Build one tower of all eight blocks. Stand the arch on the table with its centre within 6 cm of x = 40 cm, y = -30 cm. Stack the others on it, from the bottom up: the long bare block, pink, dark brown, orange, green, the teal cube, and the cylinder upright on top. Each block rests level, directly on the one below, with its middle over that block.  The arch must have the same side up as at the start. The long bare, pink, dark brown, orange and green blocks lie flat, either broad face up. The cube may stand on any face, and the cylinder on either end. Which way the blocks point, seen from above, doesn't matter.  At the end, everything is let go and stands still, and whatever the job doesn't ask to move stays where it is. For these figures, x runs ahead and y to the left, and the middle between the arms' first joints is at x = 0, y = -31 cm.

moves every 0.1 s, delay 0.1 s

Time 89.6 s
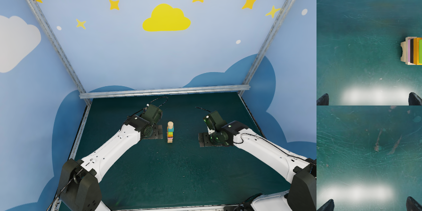C549 R560681338499594535600500503092 L485668345499590544600499504092

done
